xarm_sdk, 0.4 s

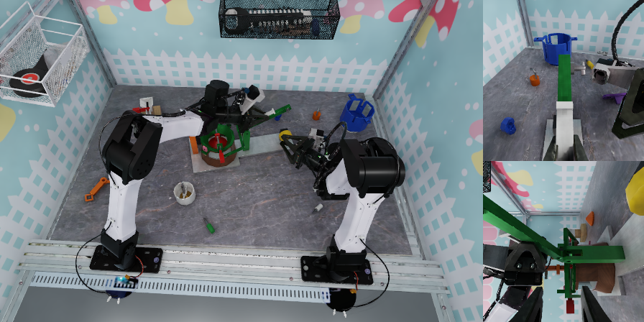R 373 -153 120, 61 79 -1, -1 0 -100, 33. L 436 -83 168, 25 -93 -27, -97 -26 -1, 12. Camera -198 -32 845, 56 2 -83, 5 -100 1
right.set_servo_cartesian([373.4, -153.1, 120.3, -90.3, 0.4, -37.7])
right.set_gripper_position(303)
left.set_servo_cartesian([435.5, -82.7, 168.4, -177.9, -74.0, -76.8])
left.set_gripper_position(110)

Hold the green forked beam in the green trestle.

left.set_servo_cartesian([435.8, -84.4, 154.2, -181.1, -73.3, -74.1])
left.set_gripper_position(0)
